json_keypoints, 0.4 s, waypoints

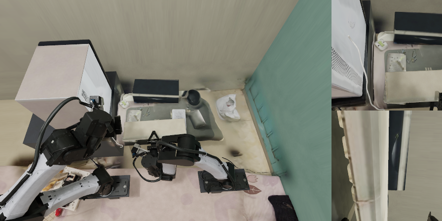R 235 47 44, 100 0 -6, 6 1 100, 69. L 189 213 314, 82 -3 -57, -3 -100 1, 91. Camera -187 -7 902, 56 -1 -83, -5 -100 -2
{"right": {"points": [115.0, 46.7, 51.7, 232.1, 46.0, 0.1, 237.5, 47.0, 88.5]}, "left": {"points": [90.1, 216.6, 382.1, 187.5, 157.9, 314.6, 190.3, 269.1, 313.7]}}

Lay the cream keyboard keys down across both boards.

{"right": {"points": [81.6, 55.0, 49.5, 197.5, 67.7, -6.3, 203.6, 70.2, 89.5]}, "left": {"points": [90.0, 216.3, 381.9, 187.6, 157.6, 314.5, 190.2, 269.3, 313.7]}}
